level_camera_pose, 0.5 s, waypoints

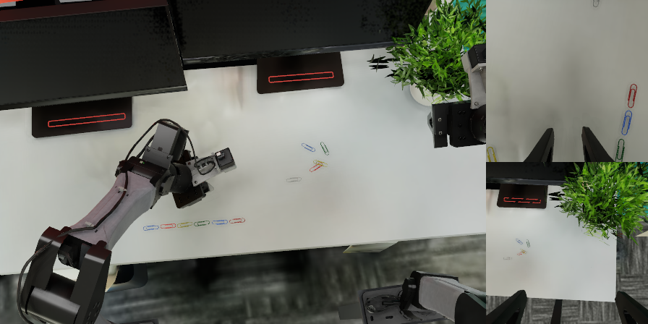R 357 799 327, -4 88 48, 99 -2 11, 92. L -78 1069 288, 47 87 16, 34 -1 -94, 30. Camera 1120, 0 95 30, 100 0 0
R589700332496588548599498511092 L480767322547587516534499406030

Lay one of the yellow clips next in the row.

L465768337540587528558499418030
